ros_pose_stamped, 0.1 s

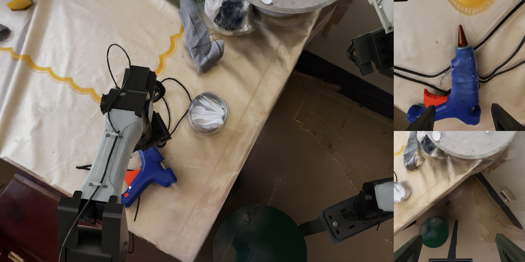R 276 -354 312, 46 0 -89, 1 -100 0, 92. L 334 112 74, -2 1 -100, 7 -100 -1, 71. Camera 42 103 1055, 27 -11 -96, -39 -92 0
right_pose: {position: {x: 0.2760, y: -0.3541, z: 0.3120}, orientation: {x: -0.972, y: -0.003, z: -0.237, w: 0.000}}
right_gripper: {position: 0.0922}
left_pose: {position: {x: 0.3336, y: 0.1124, z: 0.0745}, orientation: {x: -0.999, y: -0.033, z: 0.008, w: 0.006}}
left_gripper: {position: 0.0707}

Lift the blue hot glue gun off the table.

right_pose: {position: {x: 0.2761, y: -0.3540, z: 0.3120}, orientation: {x: -0.971, y: -0.003, z: -0.237, w: 0.000}}
left_pose: {position: {x: 0.3326, y: 0.1117, z: 0.0736}, orientation: {x: -0.999, y: -0.033, z: 0.008, w: 0.005}}
left_gripper: {position: 0.0702}
